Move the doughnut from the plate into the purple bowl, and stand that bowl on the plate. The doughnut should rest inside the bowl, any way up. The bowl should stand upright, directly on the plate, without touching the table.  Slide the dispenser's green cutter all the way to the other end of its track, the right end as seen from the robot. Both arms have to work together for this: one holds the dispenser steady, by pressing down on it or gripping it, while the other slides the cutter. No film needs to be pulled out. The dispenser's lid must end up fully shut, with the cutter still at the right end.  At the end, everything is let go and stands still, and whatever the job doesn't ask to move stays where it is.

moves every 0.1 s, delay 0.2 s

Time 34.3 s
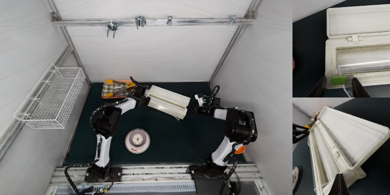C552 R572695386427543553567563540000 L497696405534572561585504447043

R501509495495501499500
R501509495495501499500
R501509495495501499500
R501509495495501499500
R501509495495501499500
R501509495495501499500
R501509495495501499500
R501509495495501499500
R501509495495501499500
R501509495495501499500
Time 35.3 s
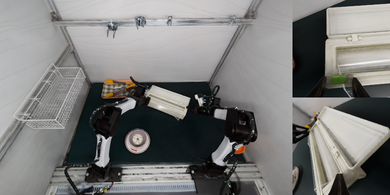C552 R572695386427543553567563540000 L497696404534572560585504447043

R501509495495501499500
R501509495495501499500
R501509495495501499500
R501509495495501499500
R501509495495501499500
R501509495495501499500
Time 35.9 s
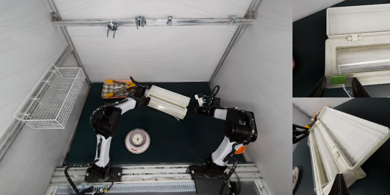C552 R572695386427543553567563540000 L497696404534572560585504447043

R501509495495501499500
R501509495495501499500
R501509495495501499500
R501509495495501499500
R501509495495501499500
R501509495495501499500
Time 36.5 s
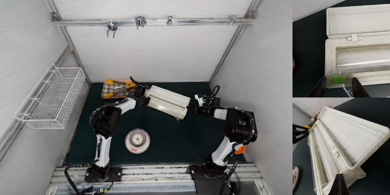C552 R572695386427543553567563540000 L497695404534572560585504447043

R501509495495501499500 L506499499500500500493
R501509495495501499500 L512496498500500500493
R501509495495501499500 L525496491500501499495
R501509495495501499500 L537495485500502498500
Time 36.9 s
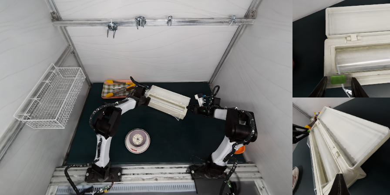C552 R572695386427543553567563540000 L497696404534572560585504447040

R501509495495501499500 L550496479500504496500
R501509495495501499500 L559497474499506494500
R501509495495501499500 L561496474499505493500
R501509495495501499500 L559495476499504493500
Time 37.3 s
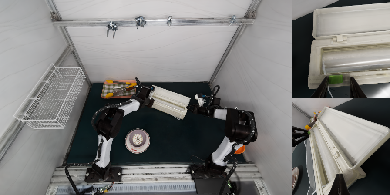C552 R572695386427543553567563540000 L506695400534572560584506446035

R501509495495501499500 L558496477499504493500
R501509495495501499500 L559496477499504492500
R501509495495501499500 L558496477499504492500
R501509495495501499500 L558496476499504492500
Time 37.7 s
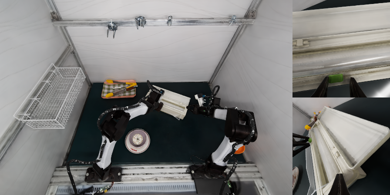C552 R572695386427543553567563540000 L522695392539571558582503442035

R501509495495501499500 L559496475499505492500
R501509495495501499500 L560496474499505492500
R501509495495501499500 L560496474498505493500
R501509495495501499500 L559495474498504492500
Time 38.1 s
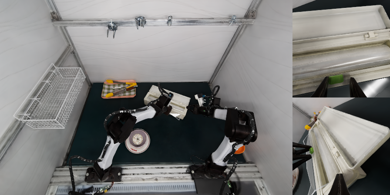C552 R572695386427543553567563540000 L536695385543570557580500440035

R501509495495501499500 L554494476498504492500
R501509495495501499500 L549494478498503492500
R501509495495501499500 L540494483498502494500
R501509495495501499500 L533495487498501495500
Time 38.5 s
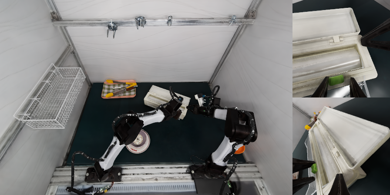C552 R572695386427543553567563540000 L554696377548568555576497435035

R501509495495501499500 L528495489498501495500
R501509495495501499500 L526496489498501495500
R501509495495501499500 L522496490498501495500
R501509495495501499500 L518496492498501495500
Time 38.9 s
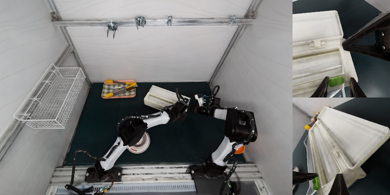C552 R572695386427543553567563540000 L561696374549568554576497435035

R501509495495501499500 L514496494498501495500
R501509495495501499500 L512496496498501496500
R501509495495501499500 L511496496498501496500
R501509495495501499500 L511496496499501496500
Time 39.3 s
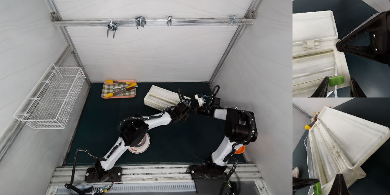C552 R572695386427543553567563540000 L564696373550568554576496435035

R501509495495501499500 L510496496499502496500
R501509495495501499500 L510496496499502496500
R501509495495501499500 L510496496500502496500
R501509495495501499500 L509496497500502496500
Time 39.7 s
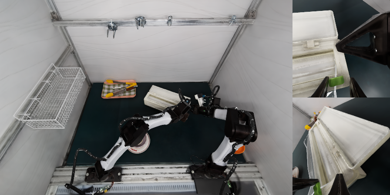C552 R572695386427543553567563540000 L564696373549568554577495436035

R501509495495501499500 L509496497500503496500
R501509495495501499500 L509496497500503497500
R501509495495501499500 L509496497500503497500
R501509495495501499500 L509496496500503497500
R501509495495501499500 L508496497501503497500
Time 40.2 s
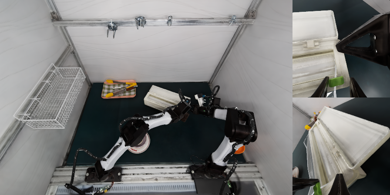C552 R572695386427543553567563540000 L564696373549569554577495437035

R501509495495501499500 L508496497501503496500
R501509495495501499500 L508496497501503497500
R501509495495501499500 L508496496501503497500
R501509495495501499500 L508496497501503497500
R501509495495501499500 L508497497501503497500
R501509495495501499500 L508496496501503497500
R501509495495501499500 L508496496501503497500
